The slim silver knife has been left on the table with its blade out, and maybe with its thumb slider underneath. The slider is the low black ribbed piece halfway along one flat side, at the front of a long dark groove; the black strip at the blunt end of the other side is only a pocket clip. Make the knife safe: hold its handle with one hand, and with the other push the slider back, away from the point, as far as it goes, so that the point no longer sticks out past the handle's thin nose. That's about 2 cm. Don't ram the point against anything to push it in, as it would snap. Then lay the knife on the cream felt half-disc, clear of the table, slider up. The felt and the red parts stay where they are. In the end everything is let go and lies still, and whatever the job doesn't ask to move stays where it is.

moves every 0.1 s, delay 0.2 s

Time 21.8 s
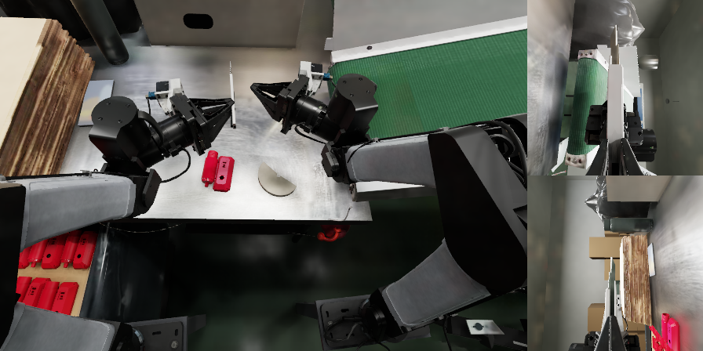C564 R496596344415500552499600499000 L488596332580500560499400502013

R499502499
hold
hold
hold
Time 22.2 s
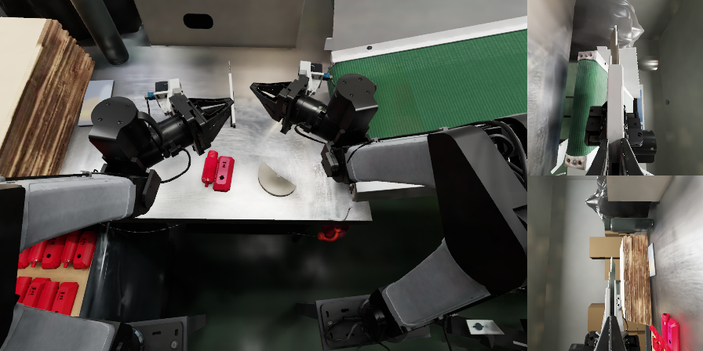C564 R496596344415500552499600499000 L488596333579500561499400502013

hold
R493501499499502499500
R487501499499503499500
R486501499499504499500
R489501501499505499500
R493501503499506499500
R495500504500506499500
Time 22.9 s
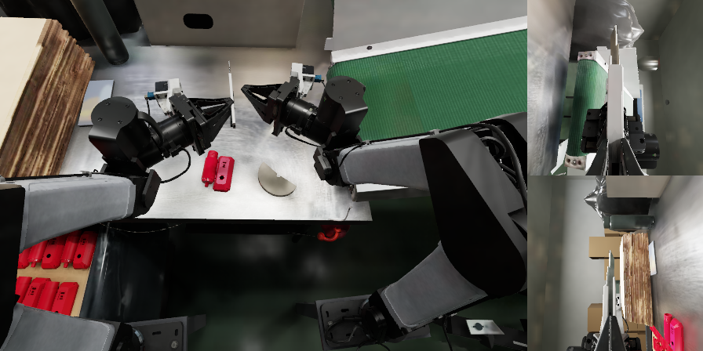C564 R492596343415500552500600499000 L487596333579500561499400502013

R495500503500506499500
R495500502500505500500
R496500502500505500500
R496500502500504499500
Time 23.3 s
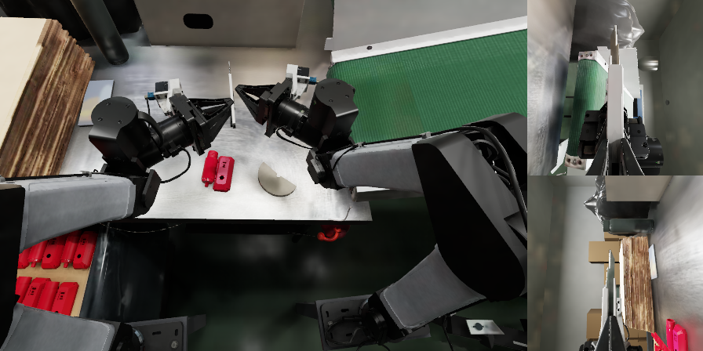C564 R489596343417500556500600499000 L487596333579501561499400502013

R495500501500504499500
R496500500
R497500499
R498500499 L502500499
